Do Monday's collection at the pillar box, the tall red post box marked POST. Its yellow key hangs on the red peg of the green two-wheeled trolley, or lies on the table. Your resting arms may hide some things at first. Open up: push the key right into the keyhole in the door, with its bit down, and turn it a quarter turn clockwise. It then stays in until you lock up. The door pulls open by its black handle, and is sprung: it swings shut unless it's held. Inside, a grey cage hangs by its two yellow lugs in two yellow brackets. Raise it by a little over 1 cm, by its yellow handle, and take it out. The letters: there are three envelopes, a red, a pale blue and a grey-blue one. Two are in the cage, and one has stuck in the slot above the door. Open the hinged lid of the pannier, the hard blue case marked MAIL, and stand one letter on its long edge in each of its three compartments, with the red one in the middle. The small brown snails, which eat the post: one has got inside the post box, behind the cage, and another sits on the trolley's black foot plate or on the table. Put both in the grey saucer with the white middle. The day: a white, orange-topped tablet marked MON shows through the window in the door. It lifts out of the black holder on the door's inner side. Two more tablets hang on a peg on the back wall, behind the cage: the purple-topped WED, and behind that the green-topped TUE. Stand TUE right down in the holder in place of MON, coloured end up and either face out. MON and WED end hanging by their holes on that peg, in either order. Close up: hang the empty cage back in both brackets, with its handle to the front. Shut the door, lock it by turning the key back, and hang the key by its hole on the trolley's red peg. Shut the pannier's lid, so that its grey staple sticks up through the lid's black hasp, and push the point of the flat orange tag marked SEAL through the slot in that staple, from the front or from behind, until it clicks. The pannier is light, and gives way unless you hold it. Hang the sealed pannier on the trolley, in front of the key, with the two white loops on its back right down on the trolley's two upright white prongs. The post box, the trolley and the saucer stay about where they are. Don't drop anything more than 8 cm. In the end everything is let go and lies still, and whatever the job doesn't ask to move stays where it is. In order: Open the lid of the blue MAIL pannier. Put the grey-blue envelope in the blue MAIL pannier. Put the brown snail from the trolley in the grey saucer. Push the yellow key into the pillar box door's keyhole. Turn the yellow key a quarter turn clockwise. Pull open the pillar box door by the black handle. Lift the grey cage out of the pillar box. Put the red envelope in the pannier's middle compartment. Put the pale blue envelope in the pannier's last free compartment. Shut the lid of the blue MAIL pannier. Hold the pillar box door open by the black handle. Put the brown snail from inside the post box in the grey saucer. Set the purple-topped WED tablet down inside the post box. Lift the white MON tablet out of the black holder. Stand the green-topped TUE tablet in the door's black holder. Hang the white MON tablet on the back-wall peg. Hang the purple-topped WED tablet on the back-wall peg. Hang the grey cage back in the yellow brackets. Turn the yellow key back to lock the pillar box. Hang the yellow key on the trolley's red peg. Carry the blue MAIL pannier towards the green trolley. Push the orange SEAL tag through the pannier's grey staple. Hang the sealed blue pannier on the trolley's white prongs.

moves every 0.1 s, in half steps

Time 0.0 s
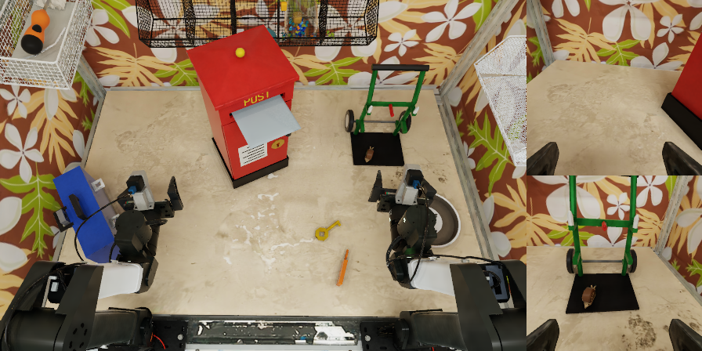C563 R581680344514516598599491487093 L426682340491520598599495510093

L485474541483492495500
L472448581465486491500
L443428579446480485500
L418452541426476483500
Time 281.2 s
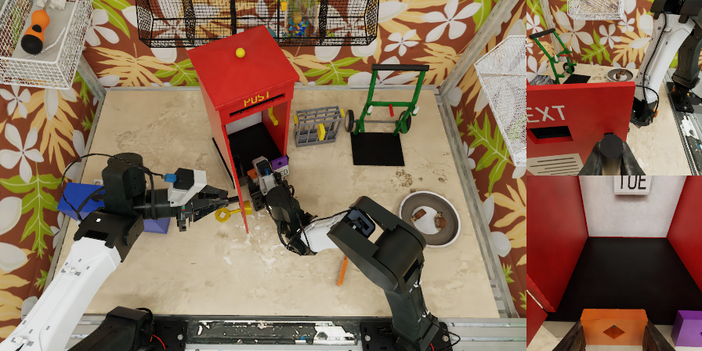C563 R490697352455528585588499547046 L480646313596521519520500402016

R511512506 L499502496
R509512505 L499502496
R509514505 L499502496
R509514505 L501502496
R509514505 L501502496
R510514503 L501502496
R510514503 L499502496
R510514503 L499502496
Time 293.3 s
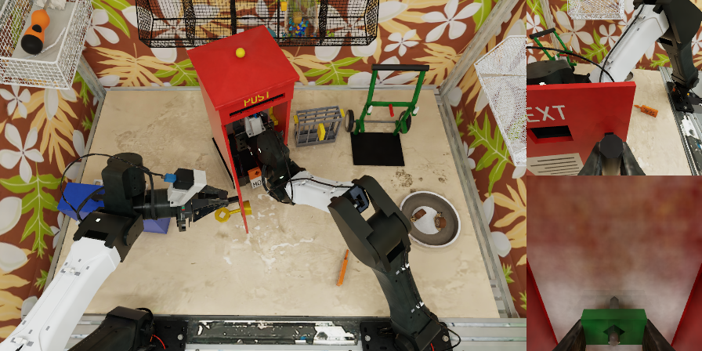C563 R480667383455500589589498545046 L480646313596522519520500402016

R518478455505502504500
R520480456505502504500
R533494429
R543502411500502500500
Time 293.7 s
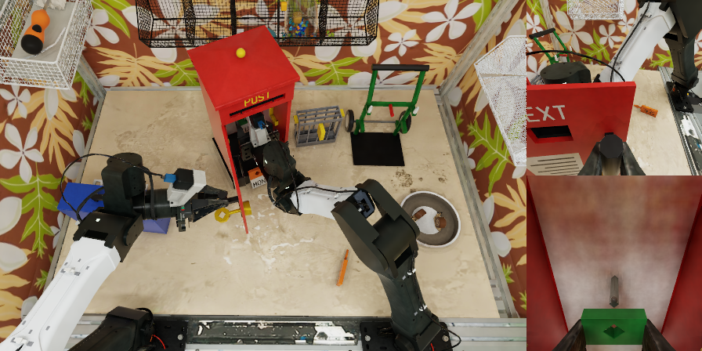C563 R484672376455503589589497545046 L480646313596521519520500402016

R559494389
R564464378508504509500
R554426391512488514500
R537404409514474517500
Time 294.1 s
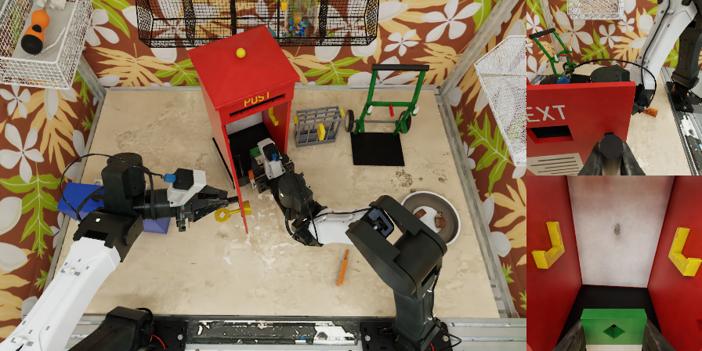C563 R493676357452510587588495548046 L480646313596521519520500402016

R517378440513450519500
R503372457512432516500
R501376465507418511500
R492394451501408503500
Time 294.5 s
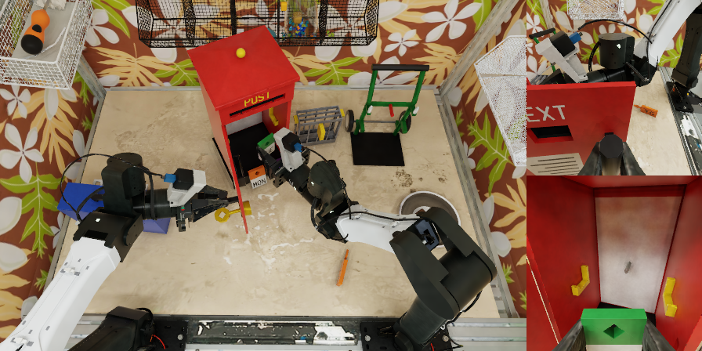C563 R497659354430501572572498570046 L480646313596521519520500402016

R481402435500400500500
R479404420499396497500
R484408407497394497500
R489408396497394497500
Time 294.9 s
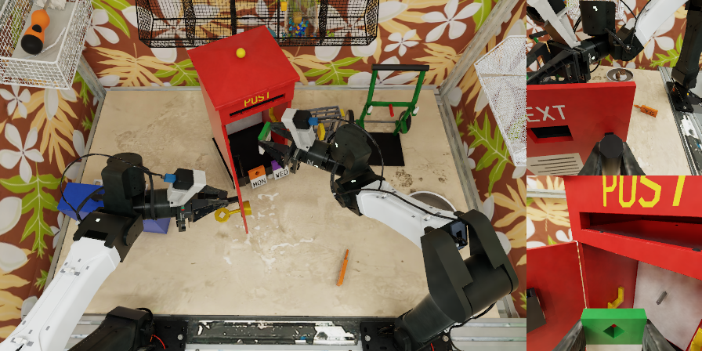C563 R496645349406501534534498594046 L480646313596521519520500402016

R488404387497396497500
R488404385496398499500
R475418395494412498500
R466440409491426495500
